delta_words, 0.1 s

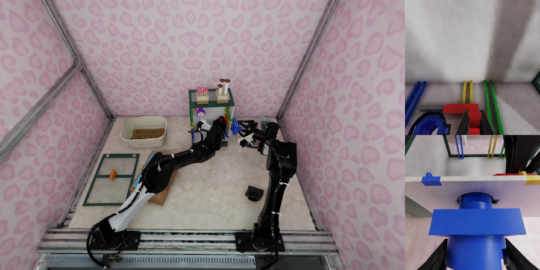R 210 746 693, -83 1 56, -1 -100 1, 62. L 105 681 685, 24 1 97, 1 -100 0, 13. Camera 880, 0 77 64, 100 0 0

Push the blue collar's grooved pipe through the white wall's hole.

R left 10 near 1 cw 1 close 41 L right 0 tipaway 0 close 13
